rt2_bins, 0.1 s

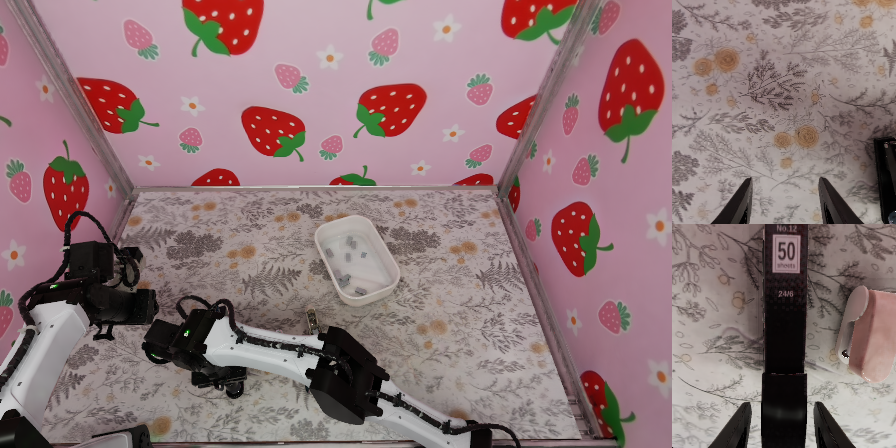R 169 164 57, 16 0 -99, 16 -99 2, 46. L 272 344 141, 41 0 -91, 0 -100 0, 49. Camera -121 -59 885, 64 0 -77, -1 -100 0

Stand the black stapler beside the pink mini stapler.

0 128 127 126 127 128 128 133 128 128 128 128 128 128 121
